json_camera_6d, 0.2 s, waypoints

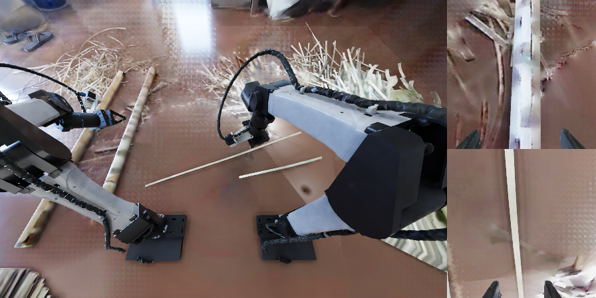R 114 -31 524, 0 41 91, -33 -86 38, 39. L -502 -137 593, 24 -23 94, 94 -19 -28, 70. Camera 557, 0 -43 -90
{"right": {"position": [0.114, -0.031, 0.524], "rotation": [-0.945, 0.298, -0.136, -0.328, -0.864, 0.383], "gripper": 0.039}, "left": {"position": [-0.502, -0.137, 0.593], "rotation": [-0.241, -0.956, -0.167, 0.940, -0.188, -0.284], "gripper": 0.070}}

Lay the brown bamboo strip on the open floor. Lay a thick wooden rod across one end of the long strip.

{"right": {"position": [0.113, -0.022, 0.527], "rotation": [-0.939, 0.312, -0.146, -0.344, -0.844, 0.412], "gripper": 0.038}, "left": {"position": [-0.501, -0.137, 0.594], "rotation": [-0.239, -0.954, -0.178, 0.935, -0.177, -0.308], "gripper": 0.069}}
